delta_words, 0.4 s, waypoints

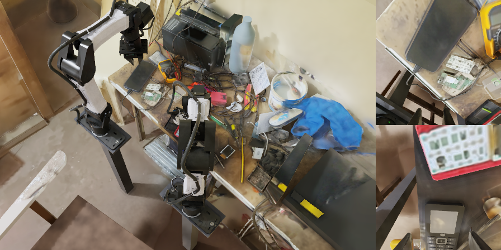R 40 1164 595, 1 100 -4, 67 3 74, 55. L -188 1059 879, 0 100 0, 100 0 7, 18. Camera 1211, 1 87 50, 100 -1 0

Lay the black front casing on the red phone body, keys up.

R right 7 down 9 near 3 tipaway 3 cw 3 open 1 L left 1 tipaway 0 close 1
